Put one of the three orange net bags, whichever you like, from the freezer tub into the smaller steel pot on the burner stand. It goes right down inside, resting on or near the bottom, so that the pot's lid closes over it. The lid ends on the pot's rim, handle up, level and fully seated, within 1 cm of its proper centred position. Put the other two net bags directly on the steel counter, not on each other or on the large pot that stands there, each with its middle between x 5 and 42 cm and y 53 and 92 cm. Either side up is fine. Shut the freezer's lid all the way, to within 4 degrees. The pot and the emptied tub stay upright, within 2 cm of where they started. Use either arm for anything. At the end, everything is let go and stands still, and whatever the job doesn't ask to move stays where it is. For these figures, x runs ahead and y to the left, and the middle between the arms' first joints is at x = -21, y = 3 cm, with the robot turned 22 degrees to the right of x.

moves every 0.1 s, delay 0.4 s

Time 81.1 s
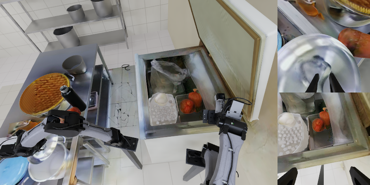C553 R575682340506578562600497494092 L320696321457574551565486574019

L465435509497495522490
L466437504496494521490
L461435516496494522490
L459438529497496522490
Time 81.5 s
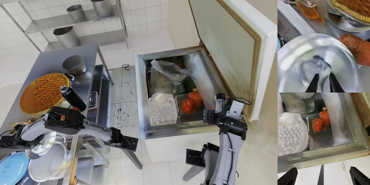C553 R575682340506578562600497494092 L317694328456575550564487576019

L464443523498497521490
L461444524499496521490
L463449513499495520490
L460452519499494520490
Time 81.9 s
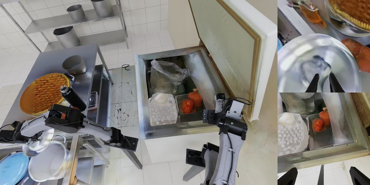C553 R575682340506578562600497494092 L313691333453576545560490579019

L459456528499495519490
L458458539499495519490
L462457532500496519490
L463455530501495519490
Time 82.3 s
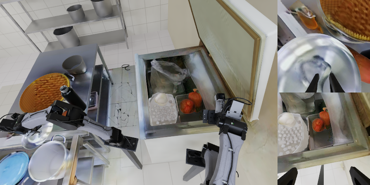C553 R575682340506578562600497494092 L310687341451575544559492580019

L462453530501494520490
L459452534501494520490
L463454529501495520490
L466454534502495519490
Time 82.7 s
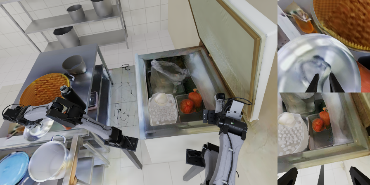C553 R575682340506578562600497494092 L308689354452577542559492580019

L467454535502494519490
L465453539502494519490
L469454531503495519490
L473457533503495517490
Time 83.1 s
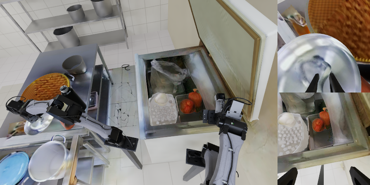C553 R575682340506578562600497494092 L305689364451577540557494582019

L475459534503494516490
L473458540503493517490
L476459529503494516490
L480467530504494515490
